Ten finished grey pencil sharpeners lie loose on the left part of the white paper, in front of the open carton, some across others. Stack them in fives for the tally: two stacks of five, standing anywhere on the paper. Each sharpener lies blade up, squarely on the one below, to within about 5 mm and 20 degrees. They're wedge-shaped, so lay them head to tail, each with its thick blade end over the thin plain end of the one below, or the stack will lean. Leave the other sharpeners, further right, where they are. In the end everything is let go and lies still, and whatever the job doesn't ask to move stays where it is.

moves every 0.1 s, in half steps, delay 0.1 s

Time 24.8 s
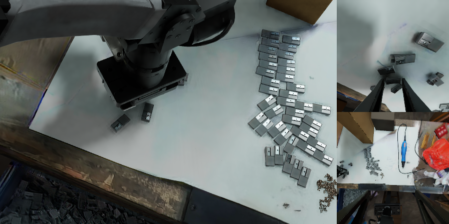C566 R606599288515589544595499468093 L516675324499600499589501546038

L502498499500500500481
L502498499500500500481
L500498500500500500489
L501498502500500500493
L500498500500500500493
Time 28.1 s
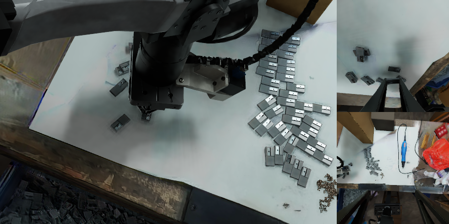C566 R606599288515589544595499468093 L520669321496600494494494400026

L508496494496530495490
L509496496496516495490
L508494494498510496490
L508494494498506496490
L509494496498504496490
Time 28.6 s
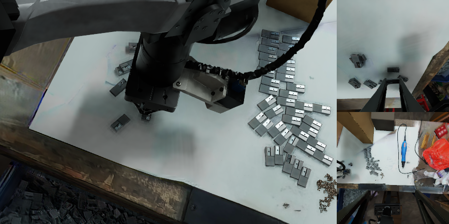C566 R606599288515589544595499468093 L520669321496600493479492403026

L507494497
L505494497
L504496498
hold
hold
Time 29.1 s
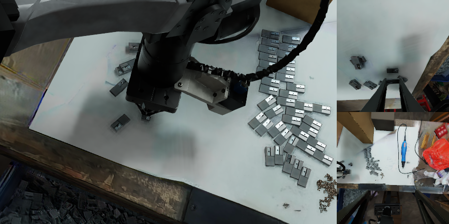C566 R606599288515589544595499468093 L521669321497600492477492403026

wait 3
L500506500
L500512500500502500490
L502518499
L502524499500504500490
L501524497
L499528498
L496532497
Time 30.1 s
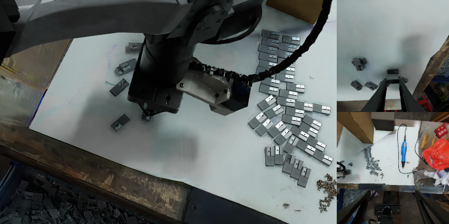C566 R606599288515589544595499468093 L522669321498600493476492403026

L495532498
L495530498
L496526500
L496524500
L496522500
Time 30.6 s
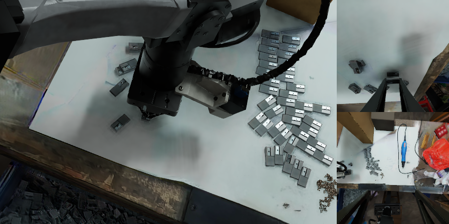C566 R606599288515589544595499468093 L522671321498600493476492403026

L495522498
L495522498
L495522498
L495518498
L498510501
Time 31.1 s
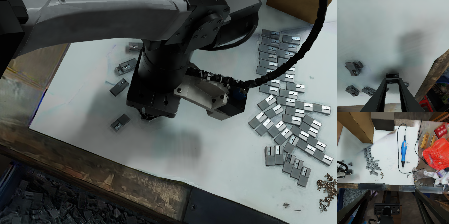C566 R606599288515589544595499468093 L521673320497600492476492403026

hold
hold
hold
hold
hold
L500498500500500500514
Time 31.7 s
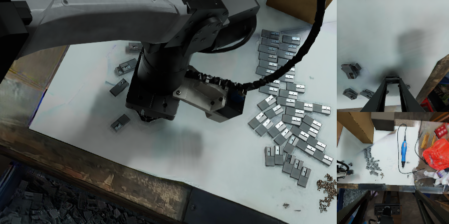C566 R606599288515589544595499468093 L521674320497600492475492403026

L500498500500500500514
L500498500500500500510
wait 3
L500488500
L500478500
L500464500501484502500
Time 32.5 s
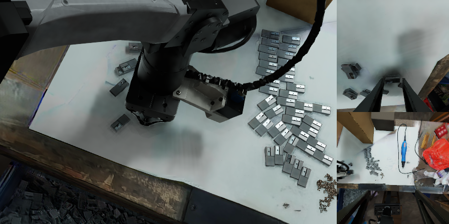C566 R606599288515589544595499468093 L521674320497600492475492403039

L501452502502470504500
L494456511504456505500
L488464521505448506500
L477476535503444507500
L472478553506442508500
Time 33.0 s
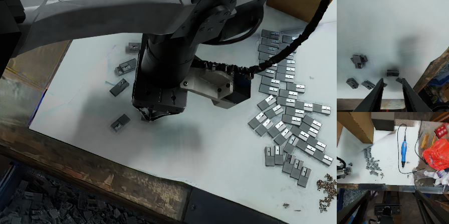C566 R606599288515589544595499468093 L521669321496600492491492401039

L470484567508440507500
L469490565508444507500
L474498548506456508500
L478500537504462509500
L482498533505466506500
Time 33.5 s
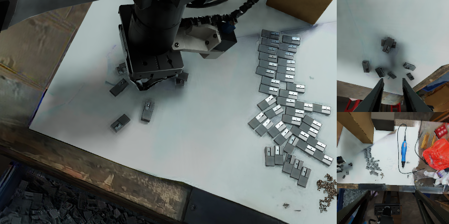C566 R606599288515589544595499468093 L517667331496600493522494403039

L484496532505468506500
L483494530505470506500
L486496526505476506500
L486500522505472506500
L485506520505468506500
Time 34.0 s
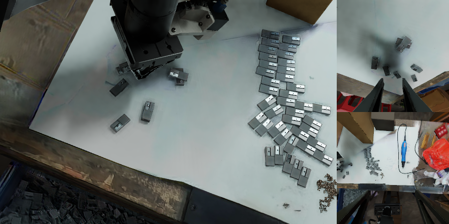C566 R606599288515589544595499468093 L515667335496600494536496407039

L486508522505464506500
L488506521505470506500
L491504518506478504500
L493500514506484504500
L495496513505490502500
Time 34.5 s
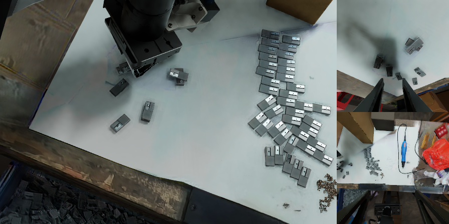C566 R606599288515589544595499468093 L514669336494600493548497412039

L495496513505492502500
L495496513505492502500
L496496511505494502500
L498496510
L499496507
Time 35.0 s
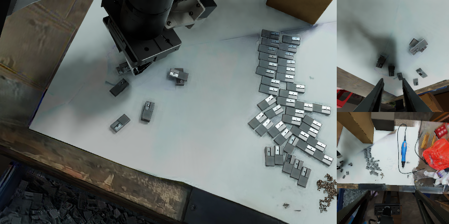C566 R606599288515589544595499468093 L513668337493600495551499414039

L502498504
hold
hold
hold
L499510498498500501484
L499518498498500501484
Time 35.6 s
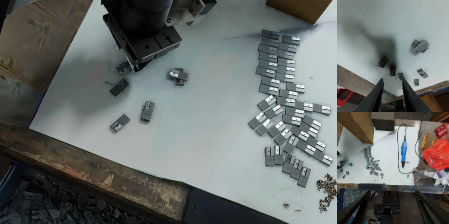C566 R606599288515589544595499468093 L513668338493600496552500415035

L499522498498500501491
L497526499
L494530496
L493528494
L493528494
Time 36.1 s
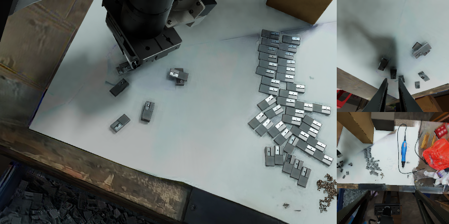C566 R606599288515589544595499468093 L514670338494600496552500415024

L496524495
L493524494
L492524493
L492522493
L493520494495500504500
